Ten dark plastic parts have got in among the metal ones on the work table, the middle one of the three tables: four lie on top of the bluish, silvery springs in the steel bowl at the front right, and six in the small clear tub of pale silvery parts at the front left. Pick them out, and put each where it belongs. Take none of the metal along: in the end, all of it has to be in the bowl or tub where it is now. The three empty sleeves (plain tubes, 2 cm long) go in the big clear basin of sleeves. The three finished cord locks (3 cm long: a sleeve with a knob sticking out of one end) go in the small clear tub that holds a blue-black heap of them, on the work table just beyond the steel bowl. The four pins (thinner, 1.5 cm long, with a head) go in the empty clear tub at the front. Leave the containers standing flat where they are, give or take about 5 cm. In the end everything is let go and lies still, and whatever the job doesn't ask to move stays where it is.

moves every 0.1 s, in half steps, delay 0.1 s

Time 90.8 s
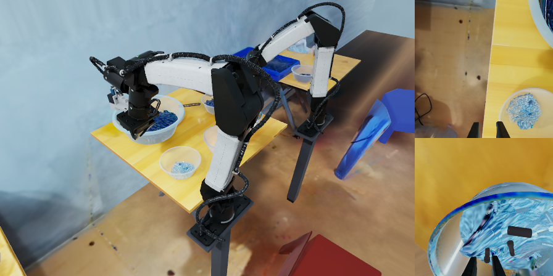C538 R547661480503599488485513598014 L448625409476595519561500579016

R512524505499502487500
R511518503500502491500
R509516504500502491500
R509516504500502491500
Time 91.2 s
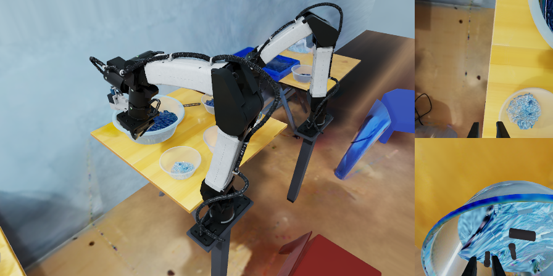C538 R547663480505599487485513598014 L448625409476595519561500579016

R509516504500500491500
R506514503501500493500
R505508502
R505508502
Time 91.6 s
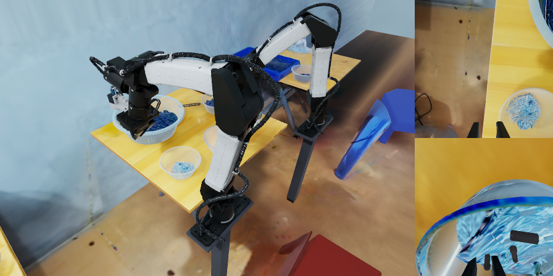C538 R548664480507599487485514598014 L448625409476595519561500579016

R505506502
R505506502
R505506502
R505506502
R505506502
R505506502
R505506502
R505506502
R505506502500500496486
R505506502500500496486
R504508503
R505506504
